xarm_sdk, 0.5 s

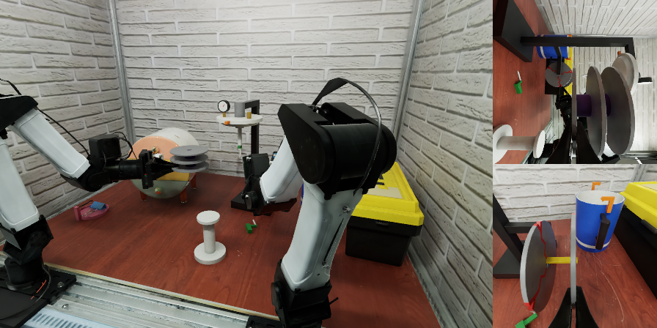R 343 -220 135, 92 -18 -34, -19 -98 0, 4. L 307 92 202, 44 -90 -1, 1 0 100, 4. Camera -350 -300 462, 92 24 -32, 25 -97 0
right.set_servo_cartesian([343.1, -219.6, 135.2, 179.2, -70.2, -10.2])
right.set_gripper_position(34)
left.set_servo_cartesian([307.2, 92.3, 201.6, 90.4, 0.8, 26.3])
left.set_gripper_position(35)

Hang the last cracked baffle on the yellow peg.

right.set_servo_cartesian([344.8, -212.2, 134.4, 179.3, -70.0, -10.5])
right.set_gripper_position(0)
left.set_servo_cartesian([307.2, 92.3, 201.5, 90.5, 0.9, 26.3])
left.set_gripper_position(0)
